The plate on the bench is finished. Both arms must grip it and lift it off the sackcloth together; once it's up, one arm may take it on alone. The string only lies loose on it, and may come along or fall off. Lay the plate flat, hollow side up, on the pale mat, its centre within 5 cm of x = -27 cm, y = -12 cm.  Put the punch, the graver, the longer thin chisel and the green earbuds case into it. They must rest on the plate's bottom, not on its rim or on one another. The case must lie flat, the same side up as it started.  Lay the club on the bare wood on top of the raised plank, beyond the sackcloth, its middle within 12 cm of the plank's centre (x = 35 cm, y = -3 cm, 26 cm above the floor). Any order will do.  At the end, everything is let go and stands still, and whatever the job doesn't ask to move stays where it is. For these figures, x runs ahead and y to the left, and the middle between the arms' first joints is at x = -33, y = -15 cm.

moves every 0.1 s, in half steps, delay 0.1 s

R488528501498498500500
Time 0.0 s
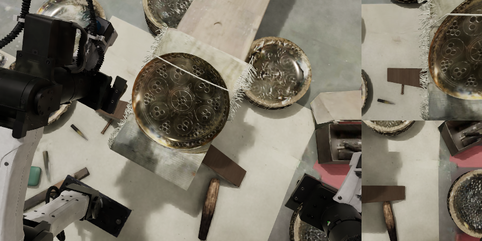C577 R566649249521588542589500455094 L459648305522587544589500455094

R478556499496496500500
R480550497
R478544501502498494500
R480542505505500490500
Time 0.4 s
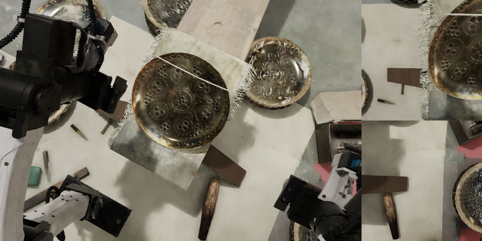C577 R563658248516591538591501458094 L459648305522587544589500455094

R474562503504500492500
R486540505504502494500
R490540509506502492491
R486546509506502492491
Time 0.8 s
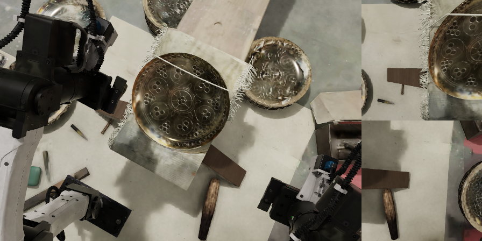C577 R558669248516592536592499460092 L459648305522587544589500455094

R476566505504500492495
R484542505506502494500
R488540507508502494494
R488544509508502492494
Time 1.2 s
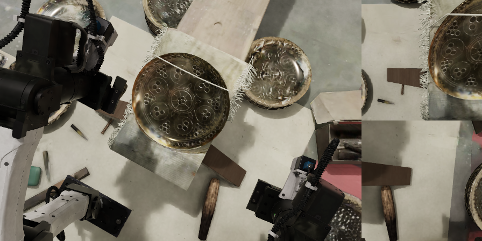C577 R554679247516592534593498462085 L459648305522587544589500455094

R478564505504500494500
R484544507504502494500
R488542509506504494493
R486546509508502492493
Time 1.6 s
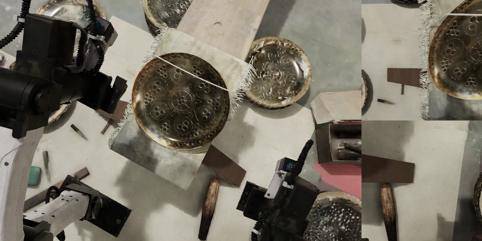C577 R550690247516593533593496465079 L459648305522587544589500455094

R478566505506500494500
R486546505506502494500
R488542509508504494494
R487546511510504493494
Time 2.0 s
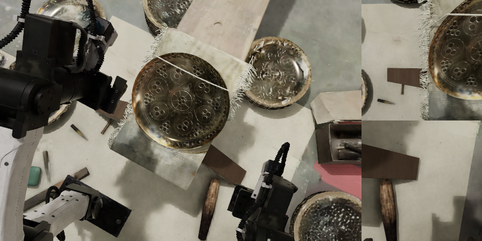C577 R545700246516593531594495467073 L459648305522587544589500455094

R478566505508502494500
R486546505506502496500
R489542511508502494494
R487548513510502493494
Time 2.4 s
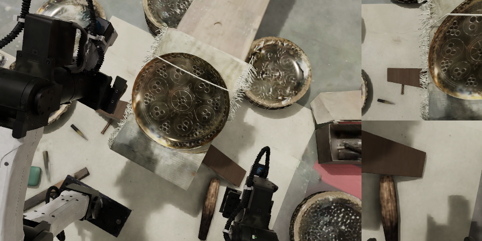C577 R541710245517593531595493469068 L459648305522587544589500455094

R476572503504500494500
R484554501
R486550507506504496500
R485552511510504495500
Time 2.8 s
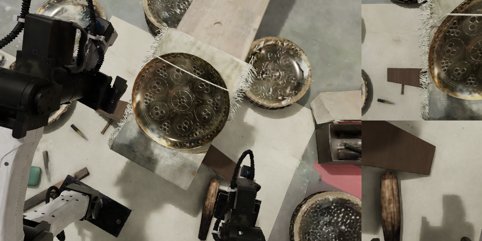C577 R537720244517594531596492472064 L459648305522587544589500455094

R474572501506502496500
R484552501504502496500
R484548507508504496500
R485544513512504495500
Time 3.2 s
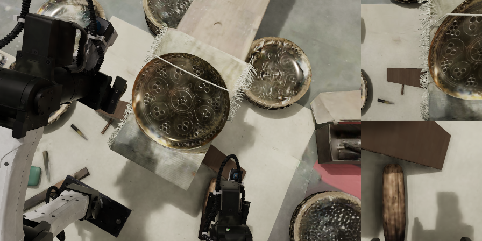C577 R533730242517594530596491475064 L459648305522587544589500455094

R478554503508502496500
R482548499508502496500
R491526511512504497500
R495518512512506497500
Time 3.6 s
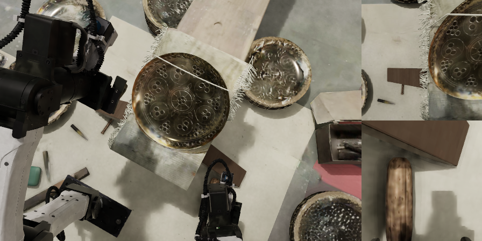C577 R529739240517594529597490477064 L459648305522587544589500455094

R495516510510506497500
R494520502506504498500
R496520496504504496500
R498516498504504496500
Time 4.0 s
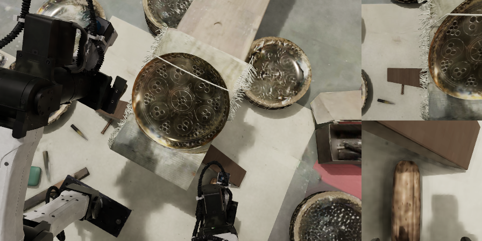C577 R527742241517593532597491477064 L459648305522587544589500455094

R498514498504504496500
R500514496
R500516494
R502512494
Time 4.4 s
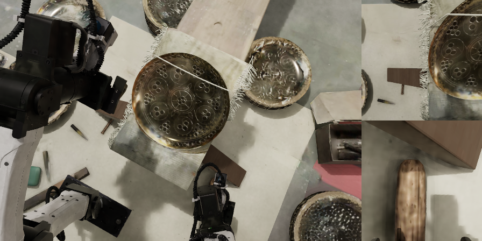C577 R525745241517593533597490477064 L459648305522587544589500455094

R506506496
R508502498
R508502496
R508502492
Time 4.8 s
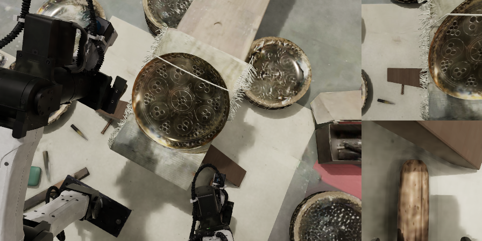C577 R525745242517592534597491477064 L459648305522587544589500455094

R510502491
R508504492
R506502494
R504502496
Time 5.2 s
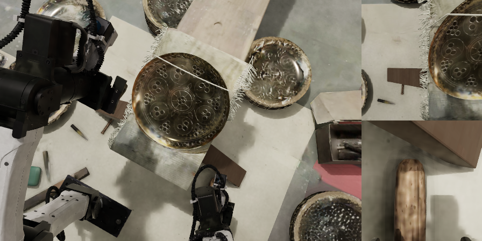C577 R526746241519592534596490476064 L459648305522587544589500455094

hold
hold
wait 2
R480506499
R464512496500504500500
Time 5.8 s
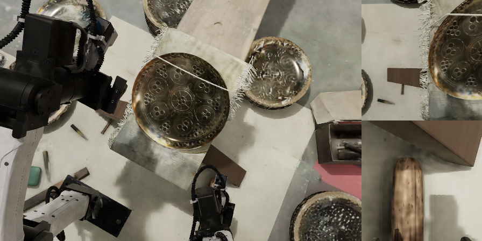C577 R526746240519592534596489475064 L459648305522587544589500455094

R468522496
R484524505504508502500
R497524518508510504500
R497524520510506503500
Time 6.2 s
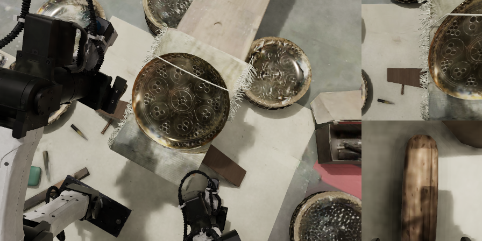C577 R522750237520593530596487477064 L459648305522587544589500455094

R497518520510504503500
R497512518508504504500
R499512516508502502500
R501516512506502502500
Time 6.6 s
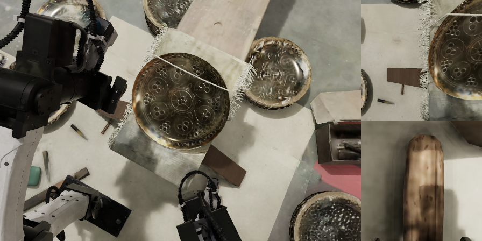C577 R521754238519593532596488476064 L459648305522587544589500455094

R502514508
R500512508
R501510510
R502512506
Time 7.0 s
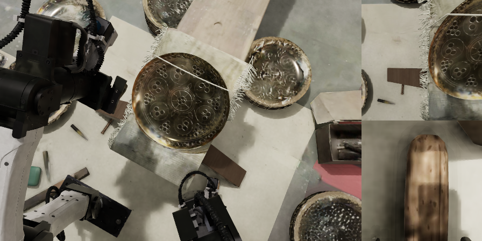C577 R521757238519593533596488476064 L459648305522587544589500455094

R502514506
R500514506
R500512508
R501506510
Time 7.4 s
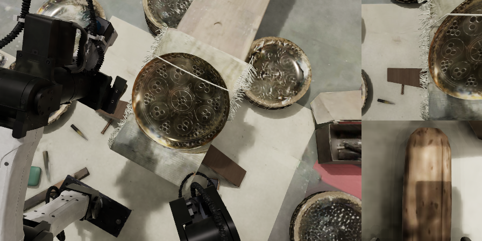C577 R522759237519593532596488476064 L459648305522587544589500455094

R499502512
R501500510504502502495
R500502508502502500495
R502502506500502500490
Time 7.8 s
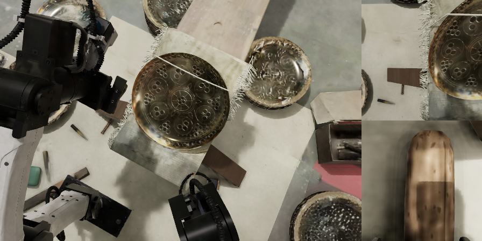C577 R521759238519592534596489476061 L459648305522587544589500455094

R502502504500502500490
R504502502500502500490
R502502502500502500490
R500500502500500500490
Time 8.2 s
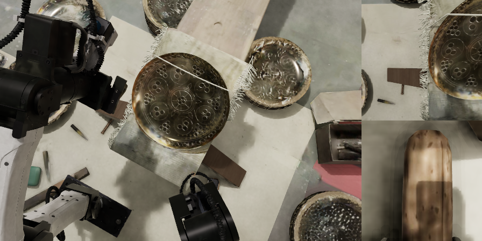C577 R522760238519592533596489475047 L459648305522587544589500455094

R498500504500500500490
R498500502500500500490
R498500500500500500490
R498500500500500500490
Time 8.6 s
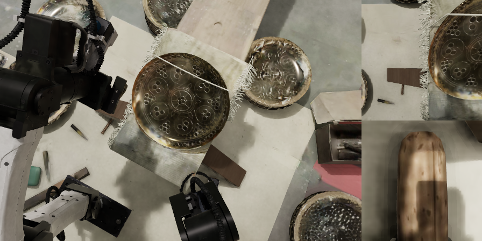C577 R522760238520592534596489474035 L459648305522587544589500455094

R498500498500500500495
R500500498500500500495
R500500500500500500495
R500500498500500500505
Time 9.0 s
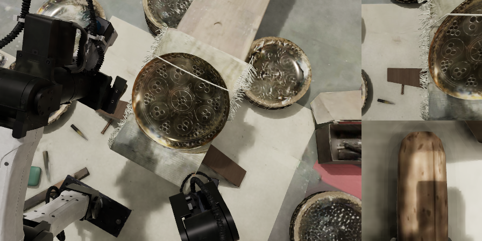C577 R522760238520592534596489474035 L459648305522587544589500455094

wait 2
R480484497
R460466496
R444448495500506502500
R446438493502518504500
R475448479496532502500
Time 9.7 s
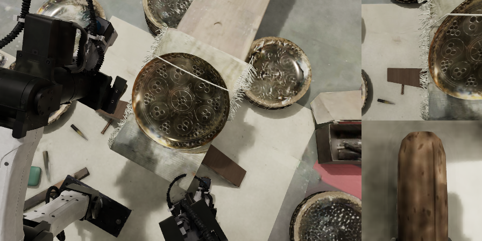C577 R513754240516592537597493476035 L459648305522587544589500455094

R504462462492540500500
R528462456490542499500
R532452462492540498500
R539436474498538500500
